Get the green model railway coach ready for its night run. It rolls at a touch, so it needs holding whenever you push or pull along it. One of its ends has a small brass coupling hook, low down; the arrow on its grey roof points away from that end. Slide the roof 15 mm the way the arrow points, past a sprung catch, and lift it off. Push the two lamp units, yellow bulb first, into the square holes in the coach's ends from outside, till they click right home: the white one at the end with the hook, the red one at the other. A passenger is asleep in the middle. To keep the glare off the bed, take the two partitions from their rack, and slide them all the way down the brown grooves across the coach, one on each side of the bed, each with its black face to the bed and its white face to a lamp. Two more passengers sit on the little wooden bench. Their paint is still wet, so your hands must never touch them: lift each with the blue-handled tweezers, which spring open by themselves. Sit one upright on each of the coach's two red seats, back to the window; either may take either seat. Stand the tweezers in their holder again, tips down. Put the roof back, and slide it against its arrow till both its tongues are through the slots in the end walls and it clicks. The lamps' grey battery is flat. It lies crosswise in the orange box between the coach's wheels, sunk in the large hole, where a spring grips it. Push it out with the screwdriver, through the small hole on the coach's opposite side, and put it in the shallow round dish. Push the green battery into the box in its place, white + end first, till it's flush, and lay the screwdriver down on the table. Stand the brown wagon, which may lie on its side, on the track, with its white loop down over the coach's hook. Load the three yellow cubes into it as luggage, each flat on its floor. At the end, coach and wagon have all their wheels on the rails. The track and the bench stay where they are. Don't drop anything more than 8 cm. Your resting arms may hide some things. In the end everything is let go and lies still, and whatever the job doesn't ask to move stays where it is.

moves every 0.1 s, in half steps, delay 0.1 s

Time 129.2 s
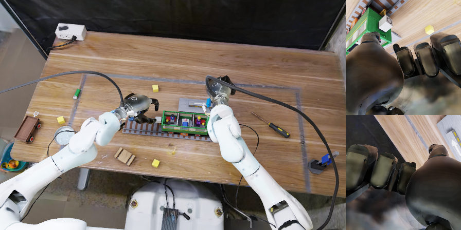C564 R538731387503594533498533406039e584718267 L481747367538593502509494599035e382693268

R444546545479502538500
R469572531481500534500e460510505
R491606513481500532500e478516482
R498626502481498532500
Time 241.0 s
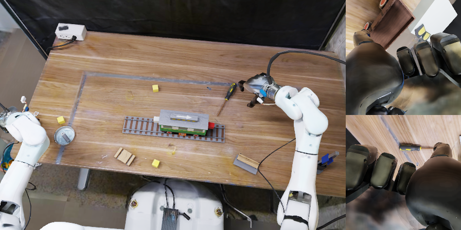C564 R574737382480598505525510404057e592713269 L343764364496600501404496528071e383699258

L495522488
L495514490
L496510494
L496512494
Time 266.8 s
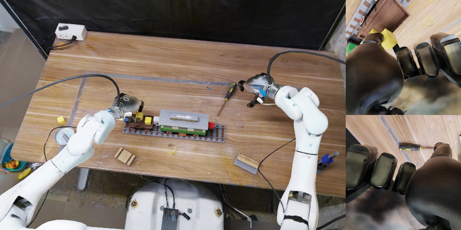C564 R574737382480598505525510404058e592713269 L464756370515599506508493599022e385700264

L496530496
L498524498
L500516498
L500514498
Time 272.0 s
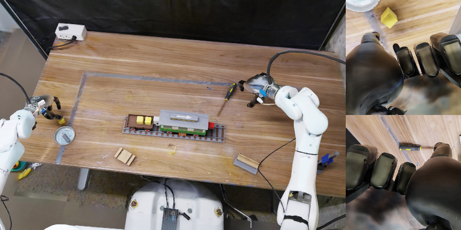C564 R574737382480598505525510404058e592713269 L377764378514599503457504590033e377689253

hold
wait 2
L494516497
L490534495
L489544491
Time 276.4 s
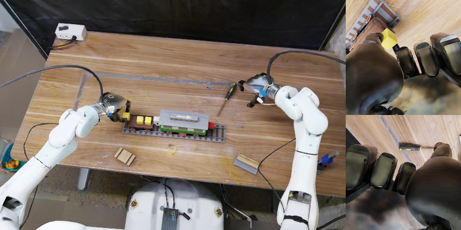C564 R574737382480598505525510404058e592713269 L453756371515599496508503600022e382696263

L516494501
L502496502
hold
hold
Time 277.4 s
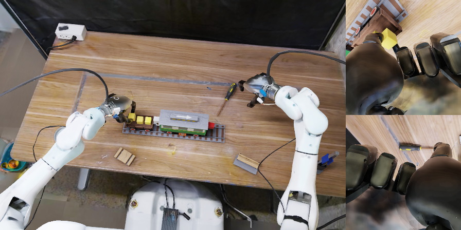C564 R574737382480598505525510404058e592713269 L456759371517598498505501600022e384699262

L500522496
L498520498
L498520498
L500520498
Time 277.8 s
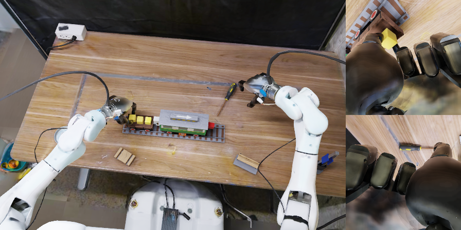C564 R574737382480598505525510404058e592713269 L456763371518598498505502600022e385700262

L500514498
L500508498
hold
hold
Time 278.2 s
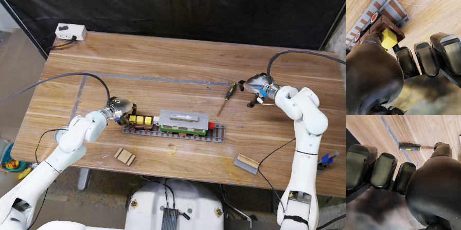C564 R574737382480598505525510404058e592713269 L456764371518598497505502600022e385701262

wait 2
L500502500500500500518
L500502500500500500518
L500500498500500500510
hold
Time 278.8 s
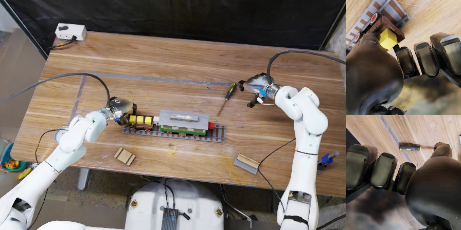C564 R574737382480598505525510404058e592713269 L456764371518598497505502600033e385700262

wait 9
L498478500
L498454500
L480420504500494496514
L466402503499488494514
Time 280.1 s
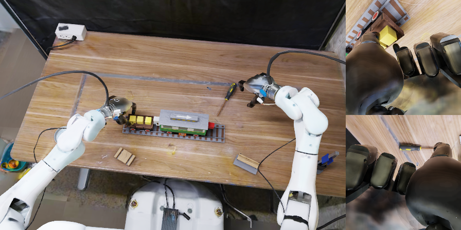C564 R574737382480598505525510404058e592713269 L455757370519598496504504600040e383698261

L450398504501486494522
L448400500501486492516
L454424500499486494515
L464442503502490496509
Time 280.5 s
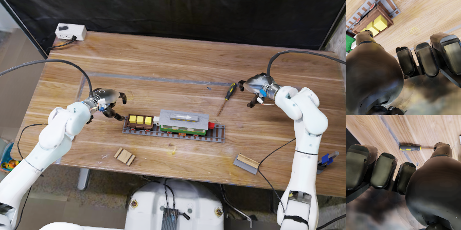C564 R574737382480598505525510404058e592713269 L446739370524597497494504600063e379692258

L484470499500496498505
L492488501
hold
hold
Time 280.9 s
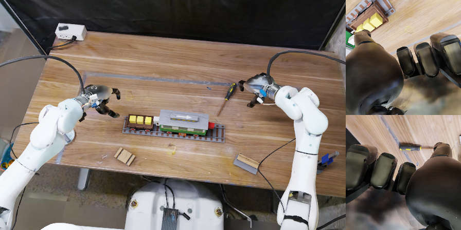C564 R574737382480598505525510404058e592713269 L444736370525597498492505600067e378690256

hold
hold
hold
hold
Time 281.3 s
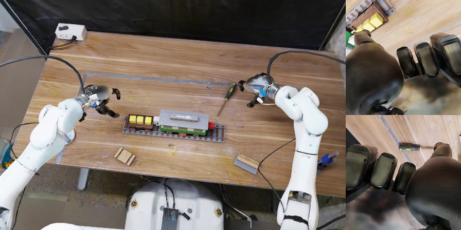C564 R574737382480598505525510404058e592713269 L444736370525597497492505600067e378690256

hold
hold
hold
hold
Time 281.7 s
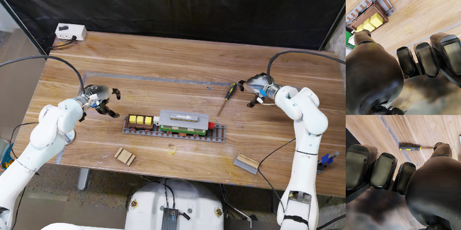C564 R574737382480598505525510404058e592713269 L444736370525597497492505600067e378690256

hold
hold
hold
hold
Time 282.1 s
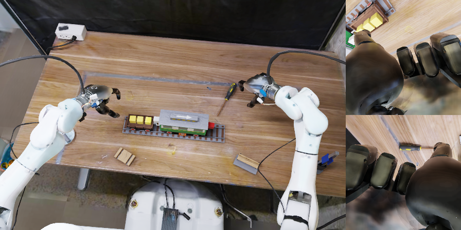C564 R574737382480598505525510404058e592713269 L444736370525597497492505600067e378690256

done
